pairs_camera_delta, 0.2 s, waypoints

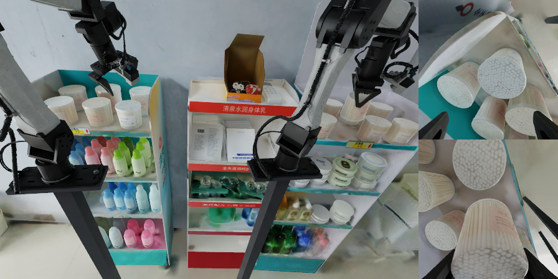R 516 -142 697, 11 73 67, -38 66 -65, 69. L -290 -185 674, 10 62 78, -60 66 -45, 93. Camera 408, 6 -82 -57

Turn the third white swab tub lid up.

R: position x=-5 y=-7 z=-10 rotation rx=+1.1 ry=+1.0 rz=-1.3 grip=-11 | L: position x=+13 y=-23 z=-26 rotation rx=+9.6 ry=+5.1 rz=-11.7 grip=+1
